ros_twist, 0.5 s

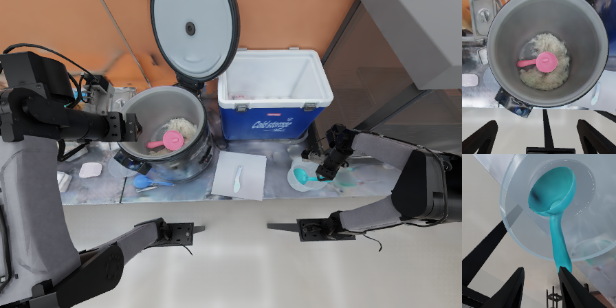R 216 -347 193, -21 -5 -98, 76 -64 -13, 41. L 278 358 494, 47 2 -88, 2 -100 -1, 92. Camera 30 67 882, 40 -2 -92, -3 -100 1

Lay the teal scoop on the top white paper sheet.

right_twist: {linear: {x: -0.008, y: -0.023, z: -0.036}, angular: {x: 0.03, y: -0.03, z: 0.12}}
right_gripper: {position: 0.041}
left_twist: {linear: {x: 0.000, y: 0.000, z: 0.000}, angular: {x: 0.00, y: 0.00, z: 0.00}}
left_gripper: {position: 0.092}
